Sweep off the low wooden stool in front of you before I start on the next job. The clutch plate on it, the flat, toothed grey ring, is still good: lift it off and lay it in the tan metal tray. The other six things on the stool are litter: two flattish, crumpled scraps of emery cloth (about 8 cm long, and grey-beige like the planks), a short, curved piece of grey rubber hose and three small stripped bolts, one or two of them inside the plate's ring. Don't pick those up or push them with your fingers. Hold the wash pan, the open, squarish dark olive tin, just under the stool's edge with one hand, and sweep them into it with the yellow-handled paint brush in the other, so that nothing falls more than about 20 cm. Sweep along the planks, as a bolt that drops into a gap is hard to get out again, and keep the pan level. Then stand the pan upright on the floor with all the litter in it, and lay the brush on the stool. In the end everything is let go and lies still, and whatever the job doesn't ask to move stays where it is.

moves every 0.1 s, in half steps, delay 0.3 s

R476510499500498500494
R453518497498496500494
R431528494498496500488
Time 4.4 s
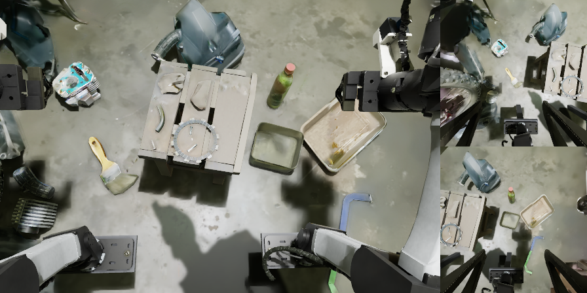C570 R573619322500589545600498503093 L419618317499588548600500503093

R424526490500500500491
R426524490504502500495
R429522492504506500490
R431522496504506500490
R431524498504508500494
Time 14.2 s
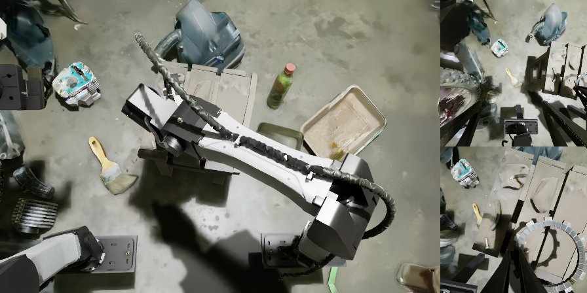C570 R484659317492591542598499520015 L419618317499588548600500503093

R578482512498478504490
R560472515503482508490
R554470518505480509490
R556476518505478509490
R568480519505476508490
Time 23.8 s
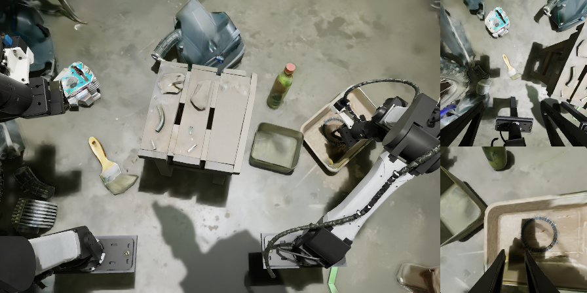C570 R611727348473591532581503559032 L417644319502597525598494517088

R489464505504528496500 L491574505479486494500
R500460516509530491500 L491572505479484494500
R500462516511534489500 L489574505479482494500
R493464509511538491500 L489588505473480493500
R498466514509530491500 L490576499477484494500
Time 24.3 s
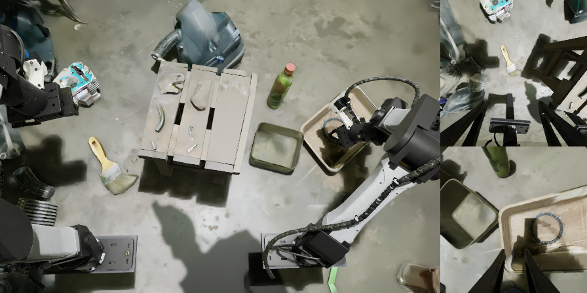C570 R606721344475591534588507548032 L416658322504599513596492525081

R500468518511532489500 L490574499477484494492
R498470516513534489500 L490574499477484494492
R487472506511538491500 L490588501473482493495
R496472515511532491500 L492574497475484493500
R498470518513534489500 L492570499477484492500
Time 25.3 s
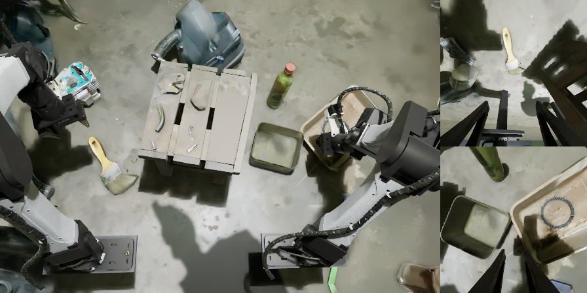C570 R594719336486591539598508517032 L413686325511599489591494542073

R489472509517540490500 L494578505473480491500
R496472517515534490500 L499566494475484491500
R502472522517536490500 L503566490479486492500
R505474524519540488500 L503566490485490494500
R496476515517542488500 L502578496487490493500
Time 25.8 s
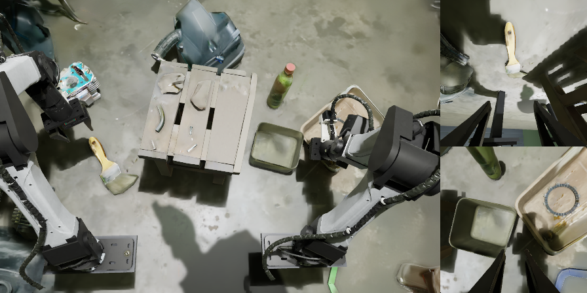C570 R586720330494591540600507498032 L411704328516596477586498551067

R502476520517536490500 L501566492487492493500
R509482525519532490505 L503562490489492495500
R513486529519530490505 L503552492494494497500
R507492525517526490500 L503550494494496497500
R504498522515522490500 L505548489493496495500
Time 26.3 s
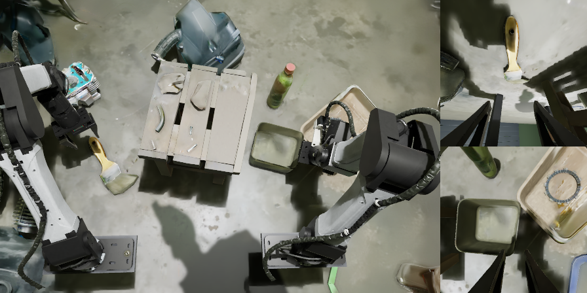C570 R581721327500592540598507484032 L411717328519594471584500555067

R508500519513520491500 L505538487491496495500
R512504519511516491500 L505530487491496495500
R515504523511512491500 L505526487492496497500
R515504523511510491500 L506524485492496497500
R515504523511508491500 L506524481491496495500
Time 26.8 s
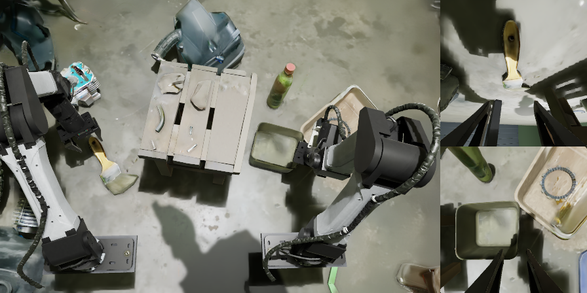C570 R579722327506590543596506473037 L410726329520594472583499555067

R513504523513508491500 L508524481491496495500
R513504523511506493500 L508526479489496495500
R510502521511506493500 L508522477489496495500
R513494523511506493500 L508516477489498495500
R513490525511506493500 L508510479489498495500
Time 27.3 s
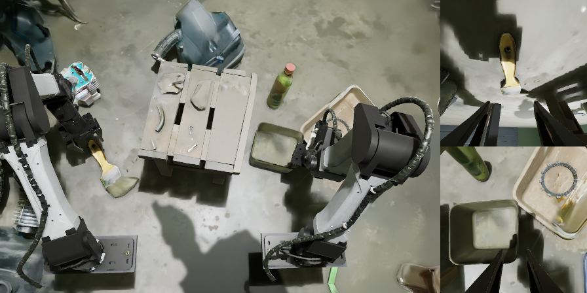C570 R579725326507590543595506471037 L410730330519594473583499556067

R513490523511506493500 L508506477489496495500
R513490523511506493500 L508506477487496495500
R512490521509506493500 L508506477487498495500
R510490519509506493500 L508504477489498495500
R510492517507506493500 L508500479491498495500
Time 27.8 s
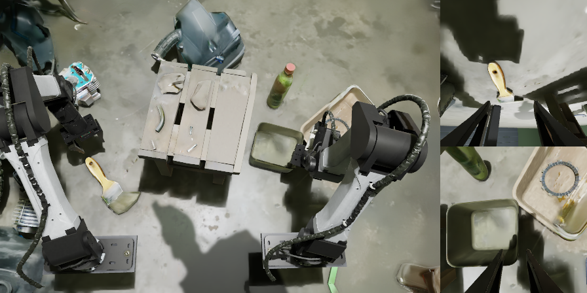C570 R579727327508590544595506471037 L410732330519594473583499556067

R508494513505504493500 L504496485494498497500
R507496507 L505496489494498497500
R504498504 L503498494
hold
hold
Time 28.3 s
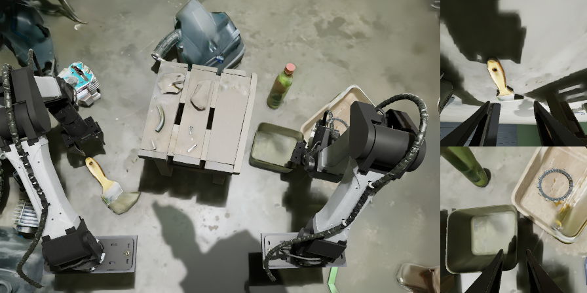C570 R580726329511588547595505469037 L411733328521593470582500557067

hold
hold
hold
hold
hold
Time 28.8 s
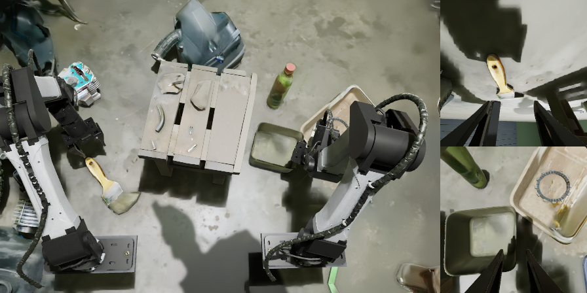C570 R581726329513587547595504468037 L411732327522592468582500557067

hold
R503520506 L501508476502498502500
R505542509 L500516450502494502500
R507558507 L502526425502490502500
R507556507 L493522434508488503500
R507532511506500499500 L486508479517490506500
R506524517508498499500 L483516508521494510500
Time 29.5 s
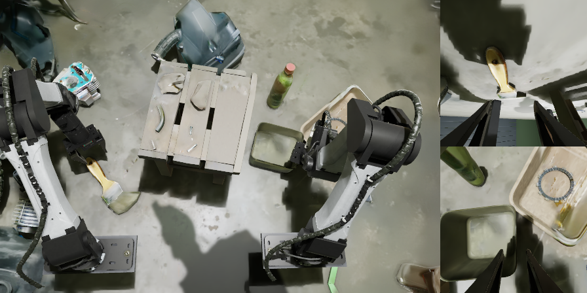C570 R581729329512588546595503468037 L412735322523591466582501557067

R506522517510498499500 L484528520521496510500
R505520511506498499500 L488522519519498508500
R502520504 L490528515513500505500
R503512506 L491534511510500503500
R503514506 L495540507506500503500
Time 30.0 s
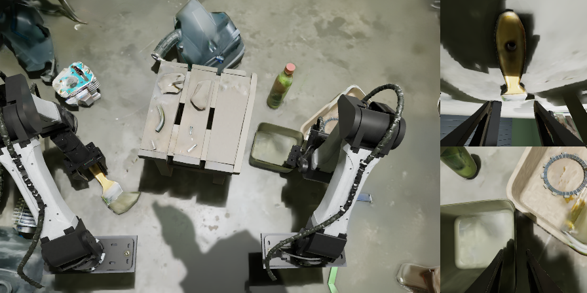C570 R581739330512588545595503468037 L413741309526590466578501563067

R502510502 L497532506506500501500
R502504500 L495526511506502503500
L494520515508502503500
L493522513506502503500
L495518511506502501500
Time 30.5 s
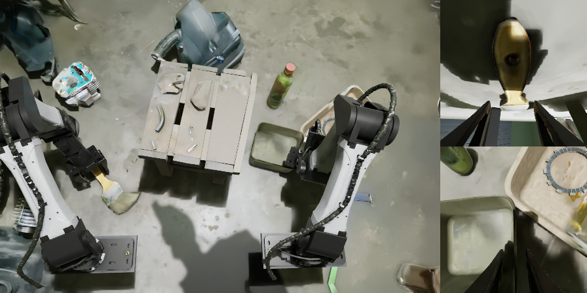C570 R581743330512588546595503468037 L412747309525591468577501563067

L497518508
L497518508
L497520508
L497518508
R498502496500500502463 L497512506
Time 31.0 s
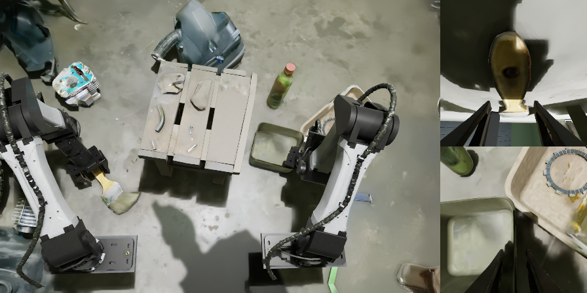C570 R581742331513588546595503468037 L412749310525592469577501563067

R498502496500500502463 L497506508
R500502496500500500483 L495504509
R499502494 L497504508
R500502496 L497504506
R500502496 L497502506
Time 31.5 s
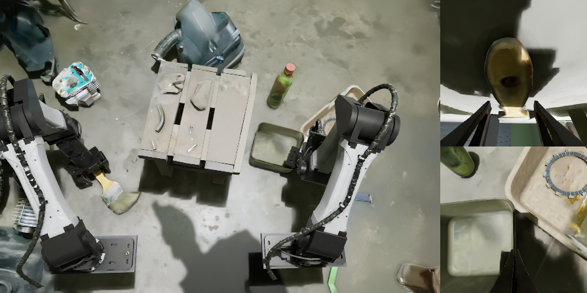C570 R582742331512587547595504469003 L412752310525592469577500563067

R500502496
R500502496
hold
hold
hold
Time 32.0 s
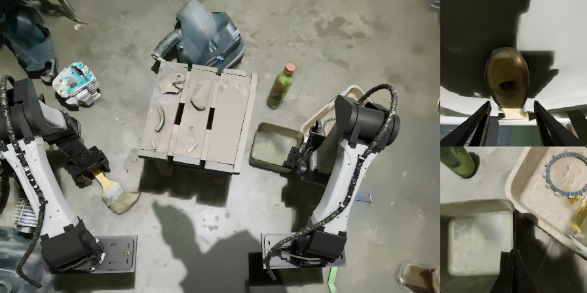C570 R582742331512587548595504469003 L412752311524592471577500563067

hold
hold
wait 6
L500498500500500502460
L500498500500500502460
L500500500500500502460
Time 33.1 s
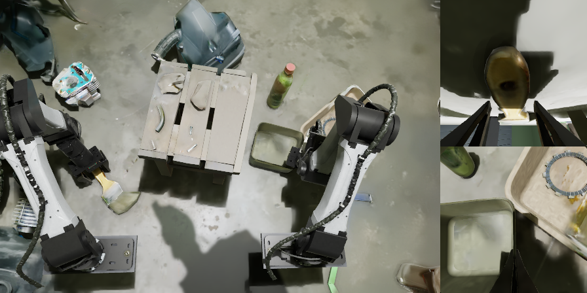C570 R582742331512587548595504469003 L412752311524592471578499563067

L498498504500500502462
L498498504500500502462
L498498504500500502462
R497478492 L498472504
R494454487 L496446504
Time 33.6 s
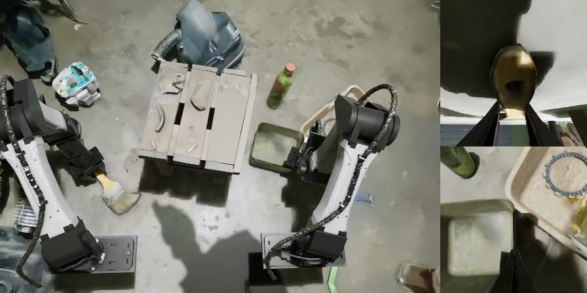C570 R582742331512587548595504469003 L412752310525592470578500563039

R492424485 L497414512511502505490
R496398496 L496392523519506508490
R500376522514500498497 L499386530530512513490
R506364538518500498497 L500396536536518516490
R506356532516500498497 L504406540542522517490
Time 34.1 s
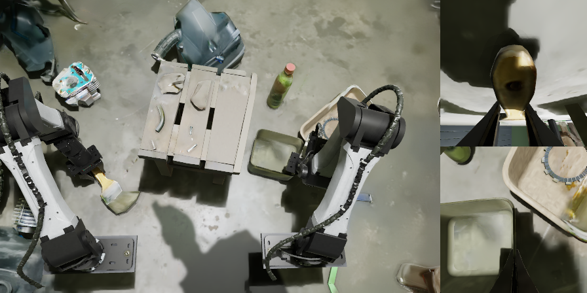C570 R580739323511591540595502468003 L412746310523593473578499563039

R506352521510500499497 L503410546544524519490
R505352509 L498410553549524521490
R507354505 L496406559551524523490
R507352505 L499404563551524523490
R507348509 L501404564551524525490
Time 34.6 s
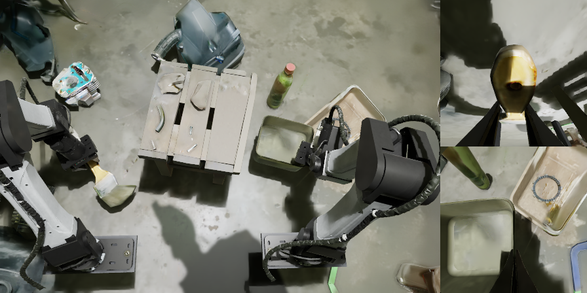C570 R581714325513588546595503468003 L413725315514599493583492555039

R505344508 L503400566551524525490
R503342506 L505398568551524523490
R500340504504498504497 L508382576551524523490
R498336502506496503497 L513370583551522523490
R486334498508496503497 L520360588549522523490
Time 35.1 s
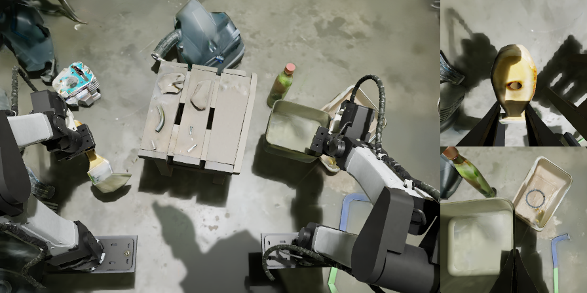C570 R583688325514589544594502467003 L414707322502598521591489541039

R473332491510496503497 L522356592549520521490
R443346476510496501497 L523350596547518521490
R420360465510496501497 L523346596549518521490
R409394456510496501497 L521358584544516519490
R419422455510502503497 L518372574540514518490
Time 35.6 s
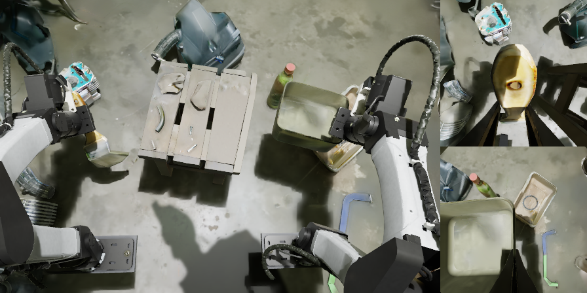C570 R583662325513590543595502467003 L419685334497589546596491526039

R429438458512506501497 L516380569538512516490
R455446475516510500497 L510402557532508513490
R454446483520510502497 L512396557534508512490
R450446483524512501497 L515388561536510514490
R434448481524510501497 L520372568540512516490
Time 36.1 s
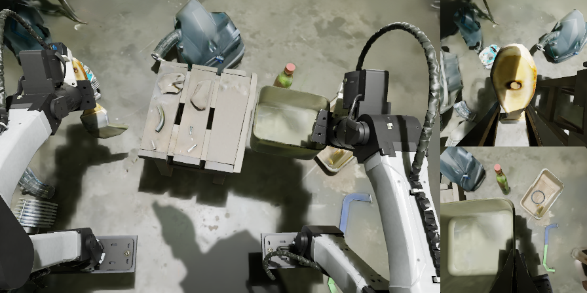C570 R565651315509592539597501476003 L423667346495579562599495515039

R448450488525510503497 L515384561538510514490
R456454487523514506497 L515382559538510512490
R454454483525516505497 L515380559540510514490
R437452479525512505497 L520364568544512513490
R450452487525512509497 L517378561540510512490
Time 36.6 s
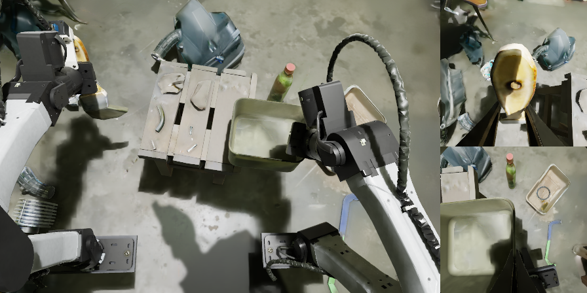C570 R553650309509592539598498480003 L426657352495572569600498510039

R456452487525516509497 L521378562542510512490
R454454485525516509497 L525380564544510513490
R437456475525512509497 L532372569546512515490
R452458487523514511497 L525384564544510513490
R456458485521518512497 L537390562542508512490
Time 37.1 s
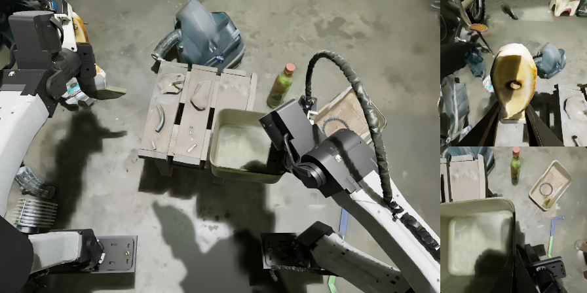C570 R543650301512591539598496480003 L429643359496563577600502504039

R453458479521518512497 L551396559542508512490
R438458467523512511497 L567392563544508511490
R437464459522512514497 L577398556539506508490
R445464458522516514497 L580408550535500504490
R447464458520518514497 L583416543530498503490
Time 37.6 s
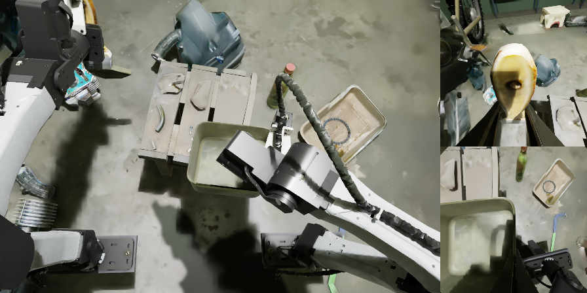C570 R531649293513590541598495482003 L437633365498553585600508497039

R465462476520516516497 L558428536526494499490
R465466478520516516497 L558438532524492497490
R463470472520514516497 L561446527524492495490
R451472461519510512497 L579454525522492496490
R459474472518508514497 L565454523522494496490
